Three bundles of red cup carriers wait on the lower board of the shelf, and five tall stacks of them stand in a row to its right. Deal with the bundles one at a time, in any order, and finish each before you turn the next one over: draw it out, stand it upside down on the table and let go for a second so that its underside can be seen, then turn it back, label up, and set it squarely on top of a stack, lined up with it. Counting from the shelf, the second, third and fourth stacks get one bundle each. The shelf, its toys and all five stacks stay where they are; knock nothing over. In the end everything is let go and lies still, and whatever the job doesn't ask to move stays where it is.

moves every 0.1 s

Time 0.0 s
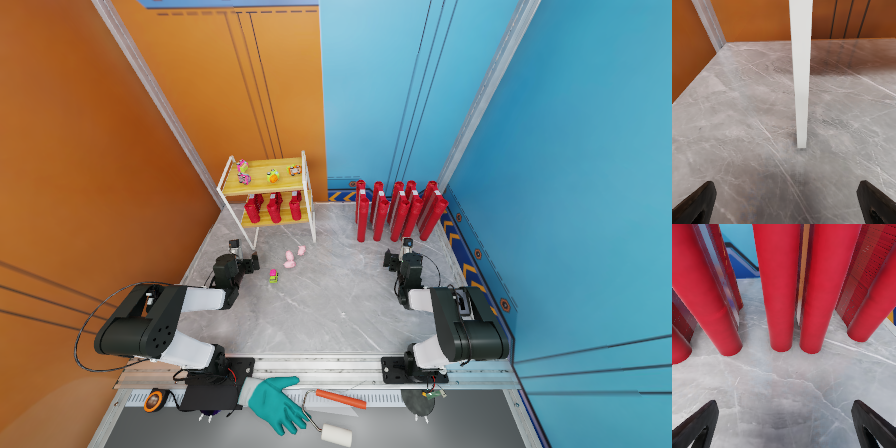C550 R566678367515538591599496485093 L403681368483541589598508515093

R499496500 L500496499
R499493500 L500492499
R497480500501499500500 L501481498
R496467501503498501500 L502467498
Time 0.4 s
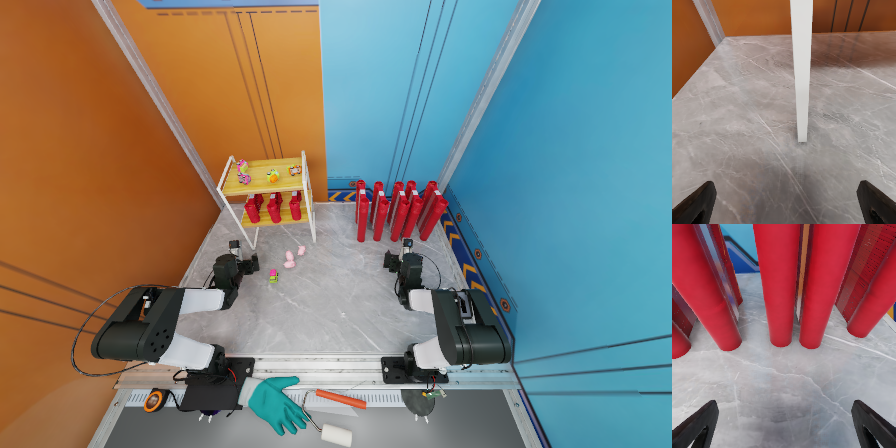C550 R566678366515540590599496486093 L402681366483543588598509515093

R494449503505497501477 L511454500506501500465
R492441504506496501477 L520449501508502500465
R490437502504495501487 L535453502510503499482
R489438499502494501500 L544456502512503499500
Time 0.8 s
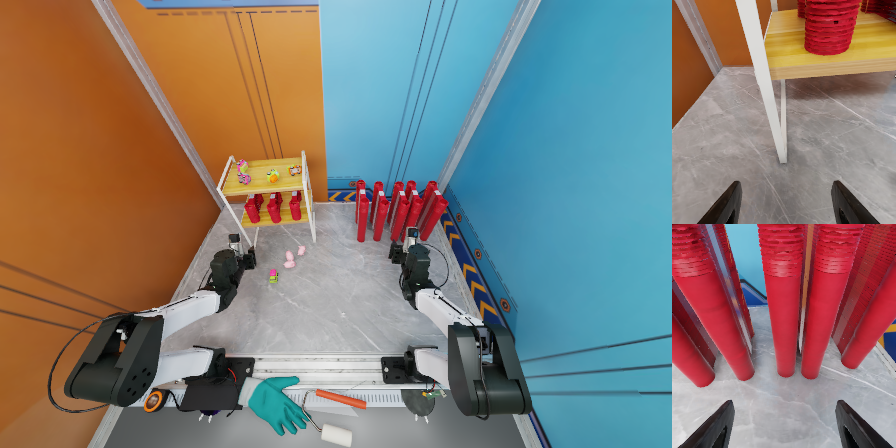C550 R564658367511532594599498489071 L411667367488535593599508510058

R488440498500494501500 L554460505516503498500
R487441497500493500500 L558461508520502497500
R487445496499494500500 L560459512525501496500
R486446495499494500500 L561457515527501495500
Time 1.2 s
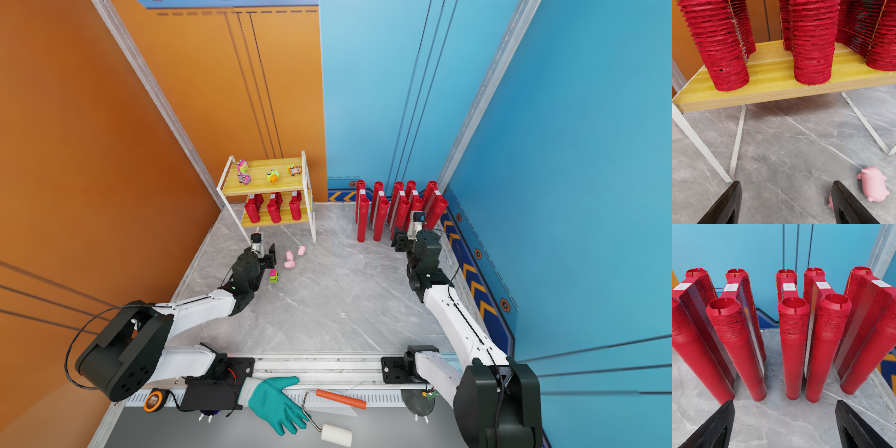C550 R561638368506529596600499494071 L434662367497524597600508501058

R488453495499494501500 L559453515529500493500
R490459495500495501500 L558447514530500492500
R492472495500496500500 L549448511528500492500
R494479496 L541453508525500493500
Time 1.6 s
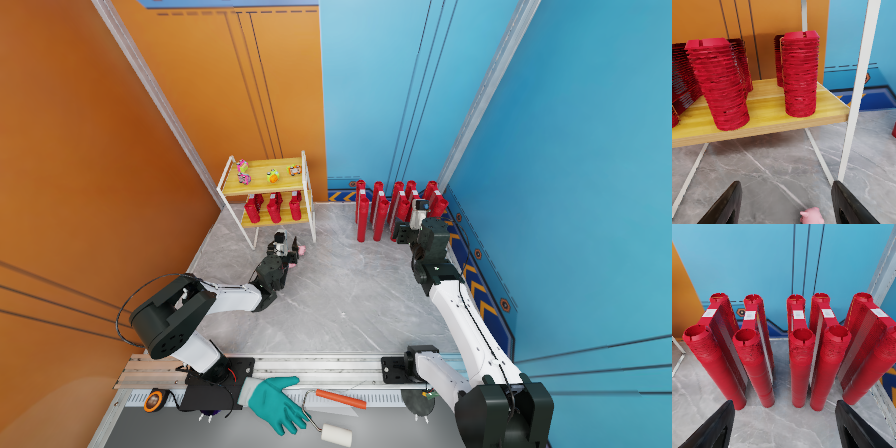C550 R559628368502529596600500498071 L454655371504504600600505496058

R495484496 L525461505520499494500
R496484497 L516469503516498495500
R497485498503499500500 L507476501511498496500
R497484498503499500500 L503481501508499497500
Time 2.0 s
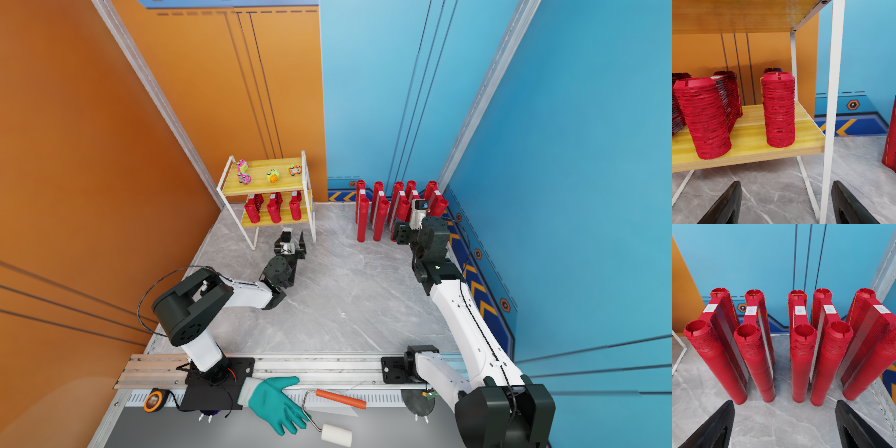C550 R559628367502532595600499498071 L459650372503492600600502498058

R497482499504499500500 L501485500505499498500
R497482499504499500500 L502488500504500498500
R497482499505499500500 L502489501504500498500
R497482499505499500500 L502489501504500498500
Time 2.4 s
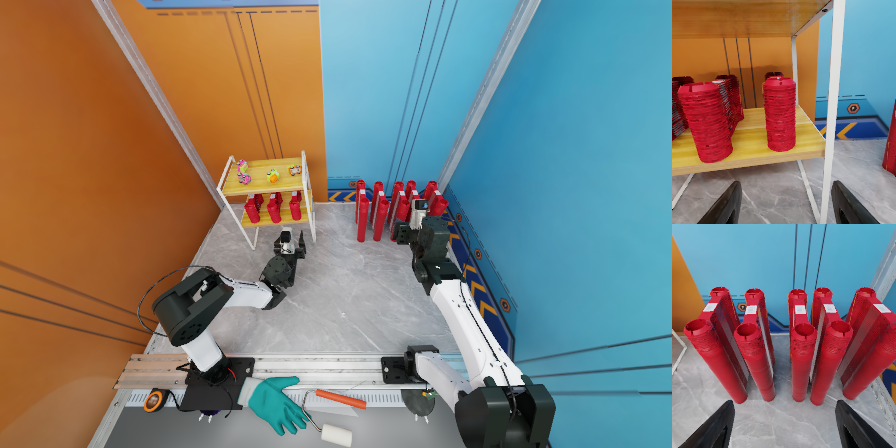C550 R559628367502532595600499498070 L459649372502490600600502498058

R497482499505499500500 L502489501504500498500
R497482499505499500500 L502490501503500499500
R497482499505499500500 L502491501503500499500
R497482499505499500500 L502491501503500499500
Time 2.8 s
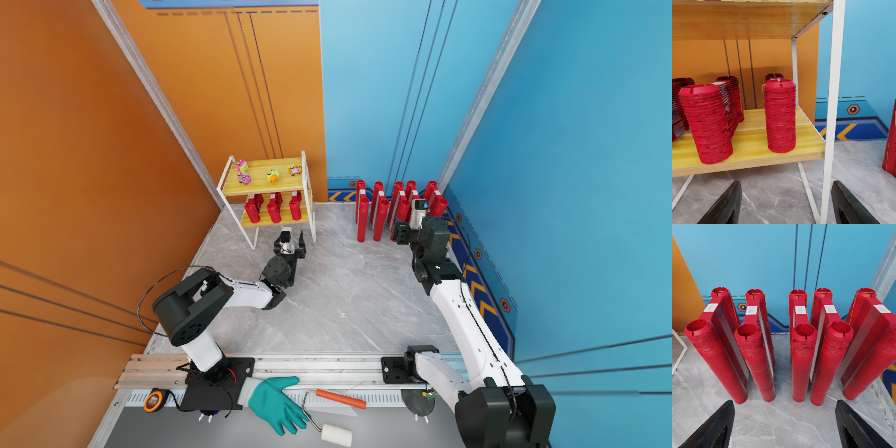C550 R558627367502532595600499499070 L459648372502490599600502498058

R497483499504499501500 L502491501503500499500
R498486499504499501500 L502491501503500498500
R499493500 L502491501503500498500
L502492500
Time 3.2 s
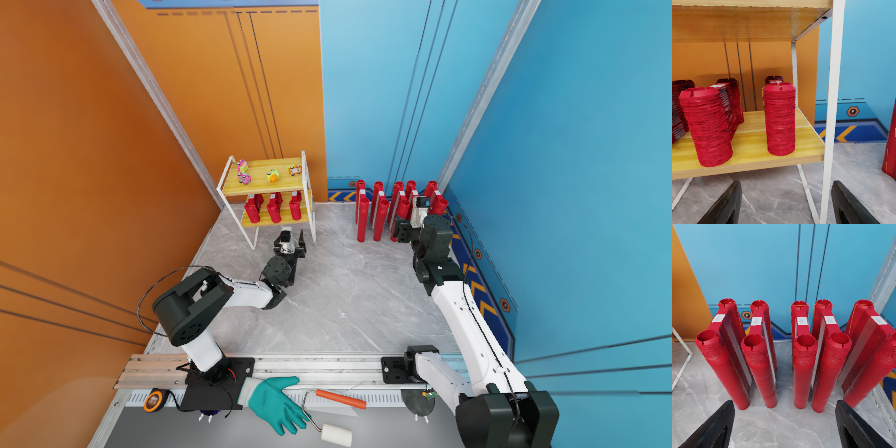C550 R558624367500528596600500500070 L459648372502489599600502498058

L501494500
L501494500
L501494500
L502495500
L502494500
L502494500
L501494500
L502495500
L502495500
